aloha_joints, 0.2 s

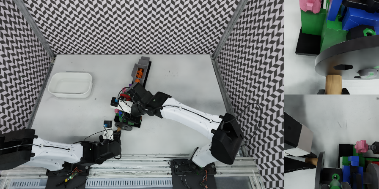R joints 52 87 68 -37 -16 -23, 205 32 163, 11 60 -79, 98 -17 1, 12. L joints -81 73 17 6 -46 -58, 159 75 47, 77 -33 -55, -23 -94 25, 17. Camera -119 -39 880, 52 -1 -85, -1 -100 1
[-1.412, 1.279, 0.297, 0.100, -0.798, -1.006, 0.16, 0.904, 1.511, 1.193, -0.637, -0.278, -0.410, 0.11]

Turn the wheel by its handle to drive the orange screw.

[-1.412, 1.279, 0.297, 0.100, -0.798, -1.006, 0.00, 0.906, 1.533, 1.178, -0.603, -0.271, -0.402, 0.00]
